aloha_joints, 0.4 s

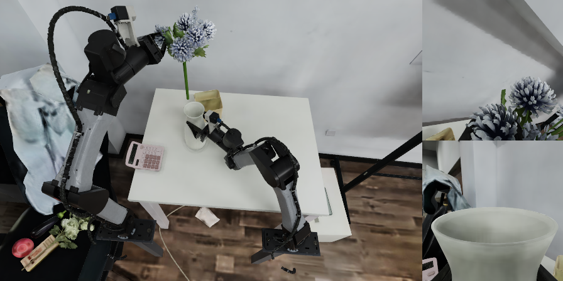R joints 39 127 63 79 -18 5, 407 86 189, 53 82 24, 84 -54 -1, 69. L joints -14 87 115 -26 16 -32, 407 158 552, 86 -50 2, -44 -73 52, 34. Camera -161 -5 965, 52 2 -86, 7 -100 2
[-0.252, 1.518, 2.004, -0.457, 0.274, -0.556, 0.36, 0.686, 2.220, 1.092, 1.377, -0.308, 0.084, 0.74]

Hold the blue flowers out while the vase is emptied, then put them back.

[-0.132, 1.381, 1.942, -0.600, 0.275, -0.556, 0.00, 0.686, 2.219, 1.092, 1.374, -0.308, 0.085, 0.31]
